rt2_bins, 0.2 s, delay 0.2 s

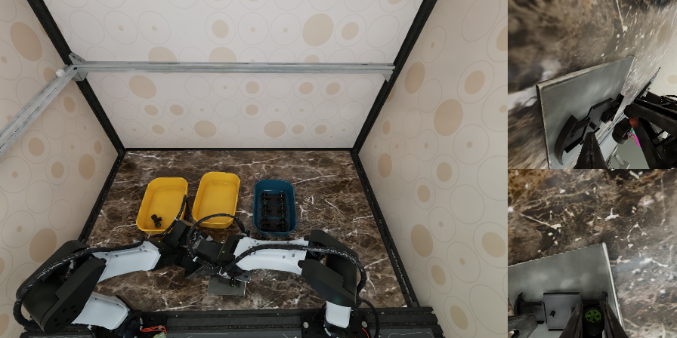R 157 -11 39, 23 -5 -97, -27 -96 -1, 20. L 156 62 26, -11 -74 -66, 14 -67 73, 0. Camera -116 -44 866, 65 -2 -76, -2 -100 2

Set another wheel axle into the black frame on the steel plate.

0 127 128 124 128 128 128 213 128 129 126 131 128 128 255
